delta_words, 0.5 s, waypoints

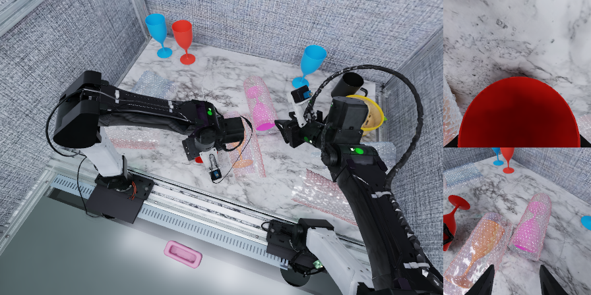R 184 503 335, -42 54 73, 86 -2 51, 49. L -63 641 305, -12 96 24, -93 -2 -37, 79. Camera 710, 0 90 44, 100 0 0

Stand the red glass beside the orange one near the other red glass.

R left 105 down 63 near 138 tipnear 4 cw 16 tipright 1 open 1 L left 11 up 62 away 107 tipaway 1 ccw 24 tipright 24 close 12
